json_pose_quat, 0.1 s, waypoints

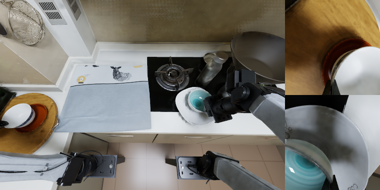R 221 -269 67, 21 4 -98, -95 -25 -22, 3. L 148 597 89, 40 4 -92, 69 -67 27, 4. Camera 39 10 554, 48 2 -88, 1 -100 -1
{"right": {"position": [0.221, -0.269, 0.067], "rotation": [0.081, -0.786, 0.609, -0.072], "gripper": 0.003}, "left": {"position": [0.148, 0.597, 0.089], "rotation": [0.064, 0.893, 0.401, 0.196], "gripper": 0.004}}

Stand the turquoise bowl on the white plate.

{"right": {"position": [0.213, -0.266, 0.057], "rotation": [0.081, -0.789, 0.607, -0.059], "gripper": 0.000}, "left": {"position": [0.149, 0.587, 0.076], "rotation": [0.091, 0.890, 0.400, 0.199], "gripper": 0.000}}
